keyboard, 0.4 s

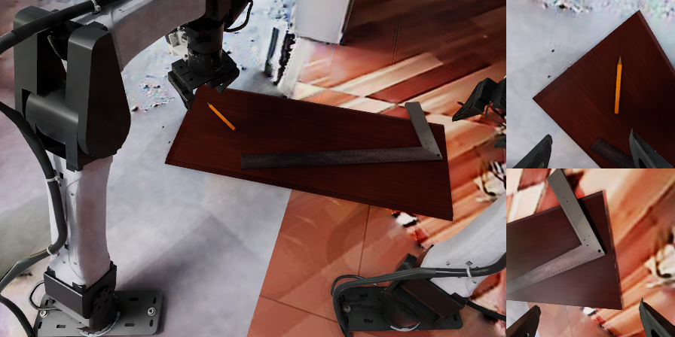R 423 480 397, -23 94 24, 86 31 -41, 92. L -94 492 489, -13 98 13, 77 2 63, 72. Camera 617, 1 84 54, 100 -1 0

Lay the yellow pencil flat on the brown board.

R> x1
